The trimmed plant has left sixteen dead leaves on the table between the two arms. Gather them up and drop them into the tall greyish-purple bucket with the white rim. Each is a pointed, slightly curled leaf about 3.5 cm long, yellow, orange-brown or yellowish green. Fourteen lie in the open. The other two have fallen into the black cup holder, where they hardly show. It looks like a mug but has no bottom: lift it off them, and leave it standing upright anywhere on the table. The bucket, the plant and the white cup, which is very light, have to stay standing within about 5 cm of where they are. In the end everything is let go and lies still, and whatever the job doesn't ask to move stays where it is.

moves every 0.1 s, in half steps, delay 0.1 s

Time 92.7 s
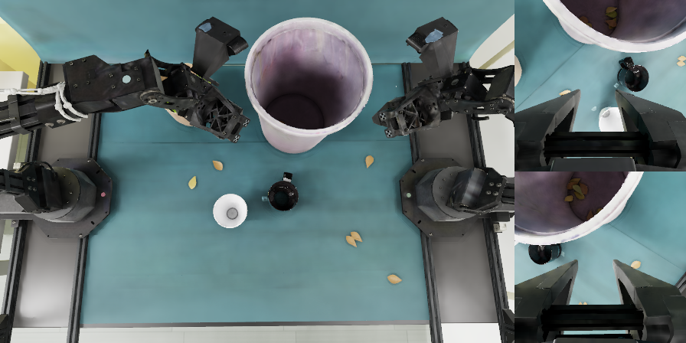C577 R558650309462590520584525548037 L485649306542590512573474437038

R540578481481524488500 L449582469489490522500
R537578483482524486500 L449586469489490522500
R535580484483526486500 L451586469491492522500
R534580486483528486500 L451586469491490522500
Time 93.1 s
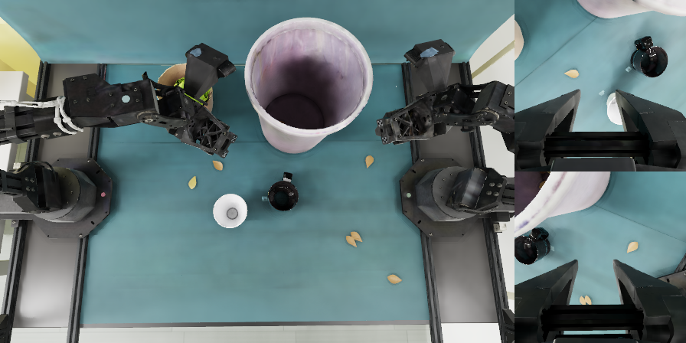C577 R564661306470594515592524531037 L477660301533594508579477443038

R532580485484526484500 L452586468491490522500
R532582487484526484500 L451588469493492523500
R529584488484528484500 L450588471493492523500
R526586490485530482500 L450590471493490523500
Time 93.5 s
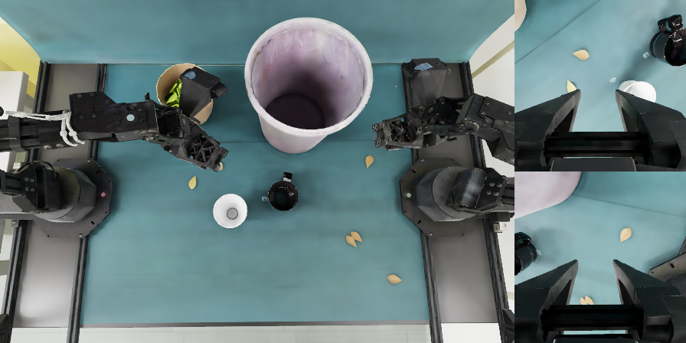C577 R568673304478597511597520514037 L470672296524597505583482448038

R526586490485528482500 L450590473493490523500
R526586490487526483500 L450590471493492523500
R525586489487528483500 L452594474494492525500
R520560492490518486500 L463574479495494522500
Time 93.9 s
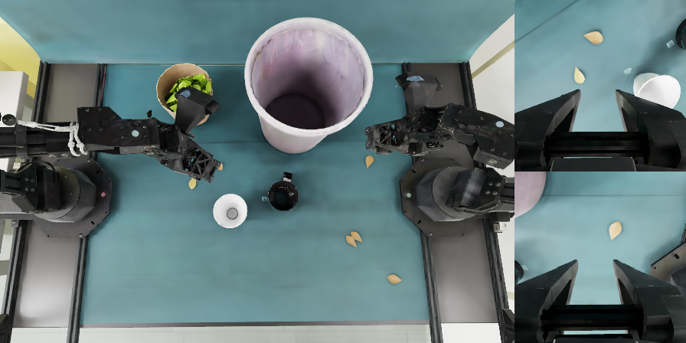C577 R570686303487599507599514495037 L464683292517599503587487452038

R520554492492516487500 L466570483498494520500
R519554494492516487500 L467570485498492520500
R520558492492516485500 L465572484497494522500
R518542491493510489500 L470556488496496518500
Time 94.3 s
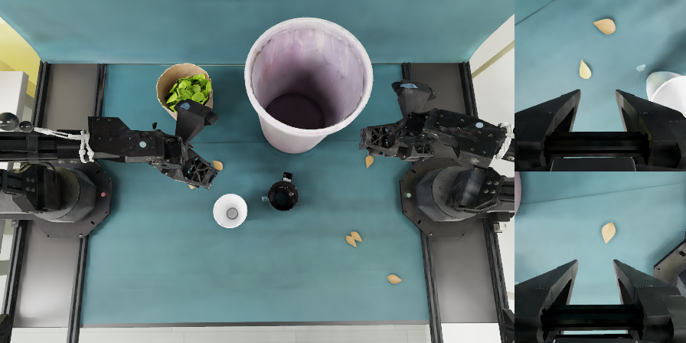C577 R571693303492600504598509485037 L461690289511599502589491455038

R516536490493510489500 L471554491497496516500
R515534492495510490500 L473552491497494516500
R517536493495510490500 L473552491498494518500
R518532491495508490500 L475548492499496516500
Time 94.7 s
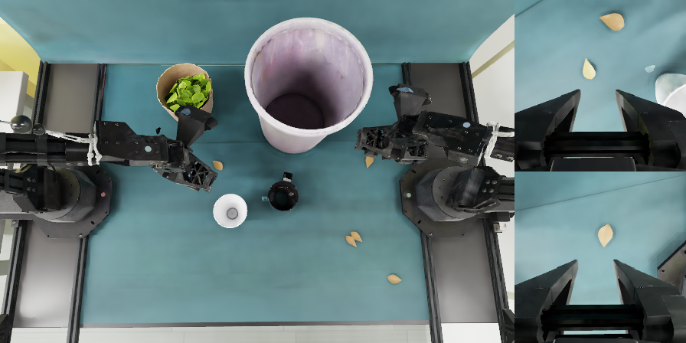C577 R571697303494600503598506480037 L460694288508600501590493457038

R518530491495506490500 L475546492497496516500
R517528493495506490500 L475544494499496515500
R518528491495506490500 L477542494499496515500
R518526491495508490500 L475544494499496516500
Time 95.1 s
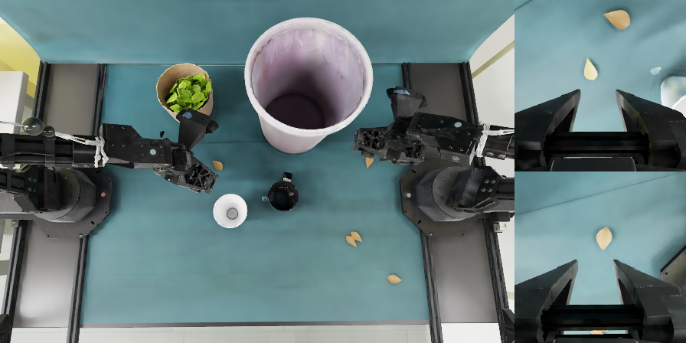C577 R571700303497600502597504476037 L459697288506600501591495458038

R517520493496504492500 L475536494498498514500
R518516491497502495500 L477532494498498514500
R520514492497502495500 L477528494498498512500
R518512491497502495500 L478526497500498513500
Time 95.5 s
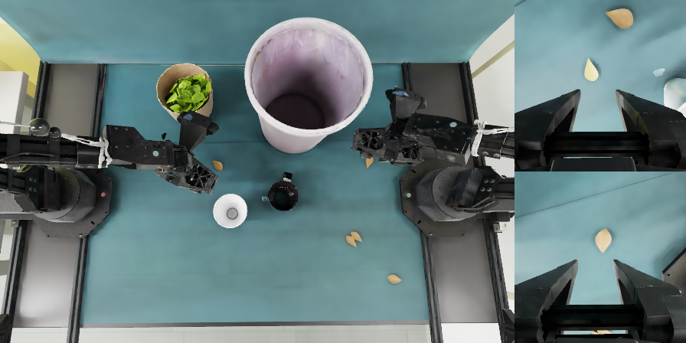C577 R571702303497600501597503475037 L459699288505600501591496459038

R518510491498502493500 L478526497500498513500
R518510491496502492500 L478526495498498512500
R513508494 L482522496499500510500
R508506494 L490510497
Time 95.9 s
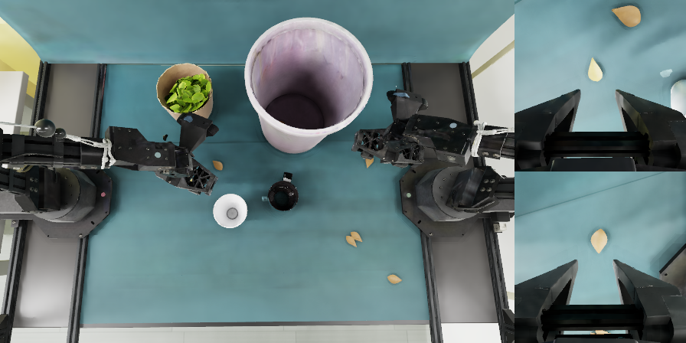C577 R573702302499600500597501474037 L457701287501600501591499459038

R505504497 L494506498
hold
hold
hold
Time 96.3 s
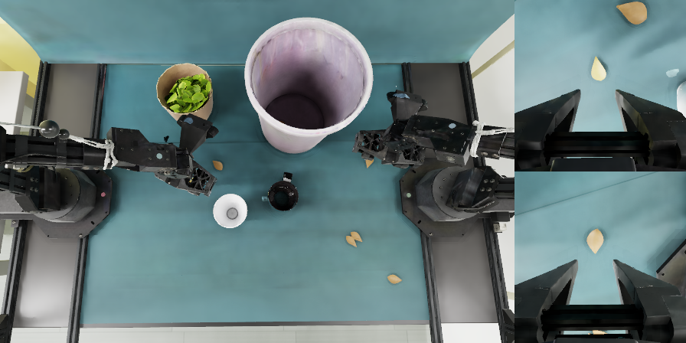C577 R573703302500600500597500474037 L456702287500600500591500459038

hold
R501522504500504500500 L501524504500496500500
R503544509500506500500 L500548506500494500500
R503550511500510500500 L502552507500492500500
R503542511501512503500 L504544506501490498500
R502530507501512503500 L502532507501488498500
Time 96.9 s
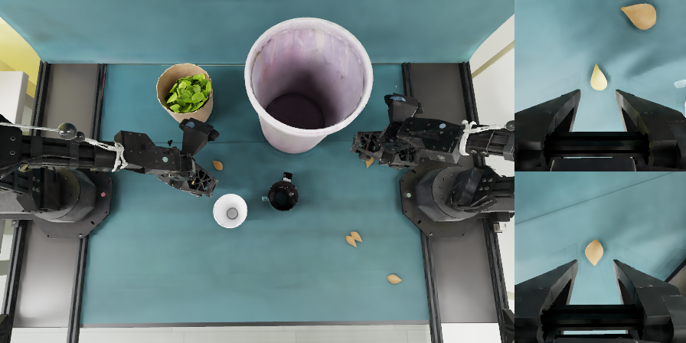C577 R574710303500600500595500470037 L456710287499600500593501462038

R501522503501510503500 L500522506501490498500
R501514503500508500500 L500514506500494500500
R499508502 L500508506
R499502502500502500463 L500500506500496500462
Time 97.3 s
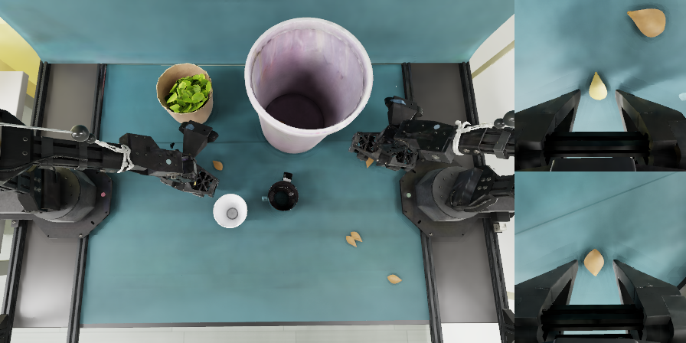C577 R574713304500600500594500466037 L457713287500600500594501465038

R497498503500502500463 L502498507500496500462
R499498502500502500477 L500496506500498500476
R497498503501502503483 L502496507500498500484
R497498503501502503483 L502496507500498500484
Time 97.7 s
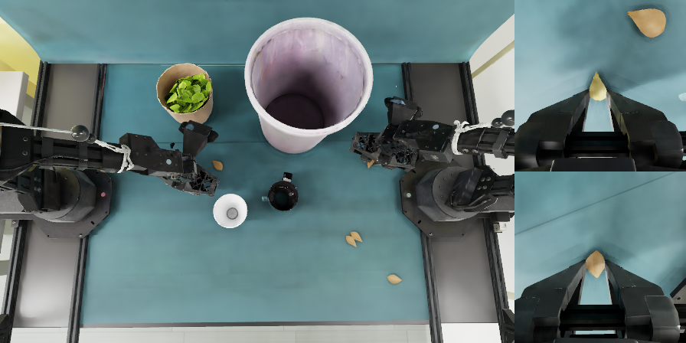C577 R574713304501600500594499466018 L456713287499600500594501466016

R497498503501502503483 L504496508501496498485
R499488502 L504484508
R497478501 L504472508
R497452501504492506490 L508446507501502492490
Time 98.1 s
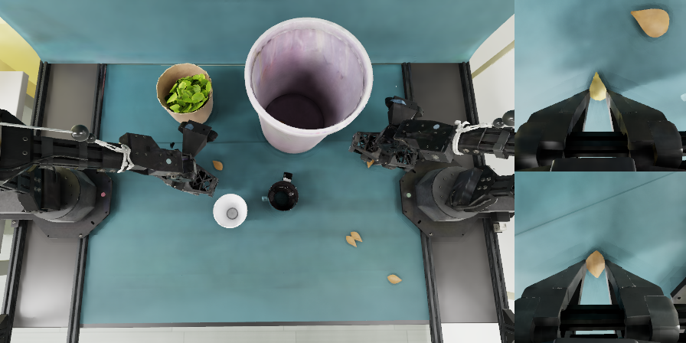C577 R574713304500600500594500466017 L456712287498600500594502466015

R492432504507488511490 L515422507502508486490
R487406506512478516490 L521392513505512478490
R487388508515472519490 L526374517504514474490
R485378508516468522490 L532368525507514473490
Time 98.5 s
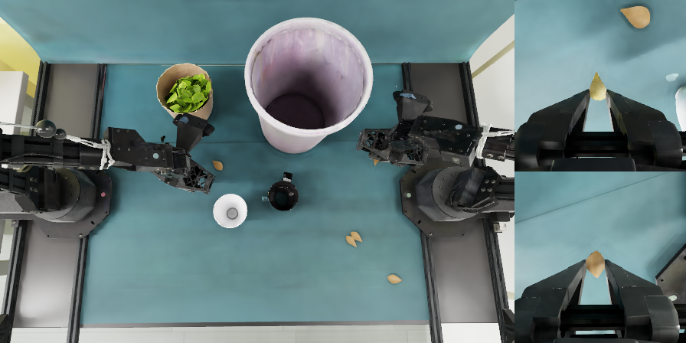C577 R575699304494600504597507475017 L457697288506600502592495461015

R485374508516466522490 L537366529507514473490
R480372508519468521490 L545368536509514473490
R480372510520470521490 L550370539509512471490
R475374513521468519490 L557376546511510472490
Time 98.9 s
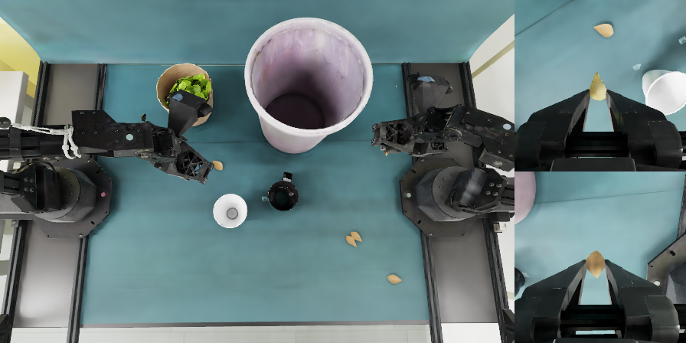C577 R573678304481598511598520496017 L463677293520598504587485453015

R472374514522468518490 L564376550511510472490
R463376515524468518490 L571380553513510473490
R458376518524468518490 L574386556514510475490
R446382524525468519490 L580396558514510475490
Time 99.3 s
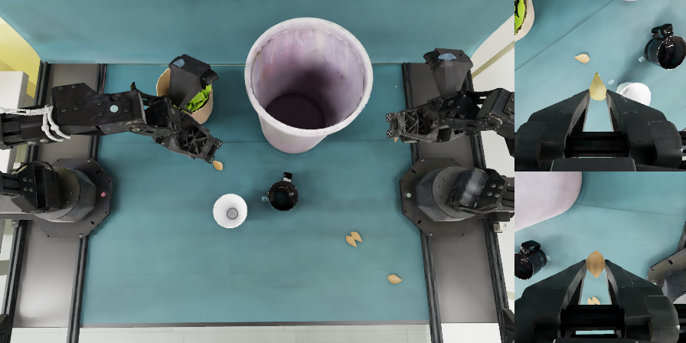C577 R568659307469593518595528516017 L474658301534594509581476446015

R438388528526468517490 L583400561516510476490
R426398533526468517490 L587402562516510476490
R419404537526468517490 L589404563518512476490
R409410542528470517490 L593408562521512475490
